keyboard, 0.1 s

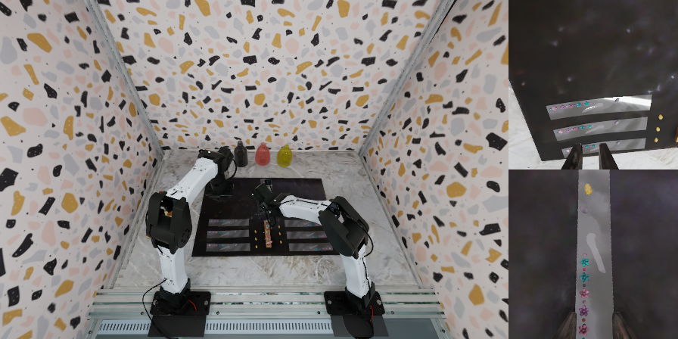R 69 854 509, -4 82 57, 100 0 8, 31. L -121 749 470, 5 100 0, 100 -5 -5, 14. Camera 878, 1 76 65, 100 -1 0

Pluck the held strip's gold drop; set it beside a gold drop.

R> a1 r11 i1 j1 x10 L> d7 w2 q3 x1
